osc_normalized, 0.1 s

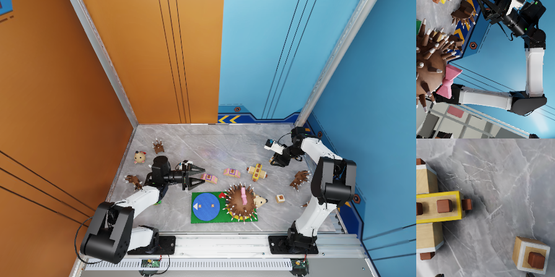R 390 -301 94, 24 36 -90, 86 -51 2, 57. L 235 84 204, 9 -99 -9, 42 -5 91, 56. Camera -124 56 884, 65 0 -76, 0 -100 -1

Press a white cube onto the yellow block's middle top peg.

[0.070, -0.028, 0.029, -0.078, 0.048, -0.035, -0.25, 0.000, 0.000, 0.000, 0.000, 0.000, 0.000, -0.15]
